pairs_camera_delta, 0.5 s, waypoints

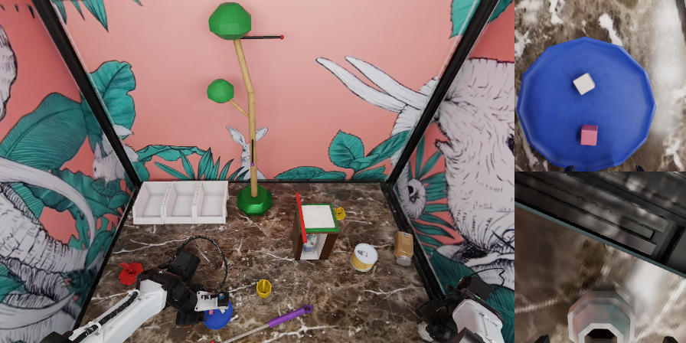R 503 451 730, 18 65 74, 40 64 -65, 65. L -161 422 764, 32 67 67, 4 70 -71, 32. Camera 882, -1 -70 -71

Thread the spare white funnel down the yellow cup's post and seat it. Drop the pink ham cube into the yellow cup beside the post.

R: position x=-1 y=+16 z=+15 grip=-1 | L: position x=+10 y=+3 z=+16 rotation rx=+1.2 ry=+4.2 rz=+1.8 grip=+1
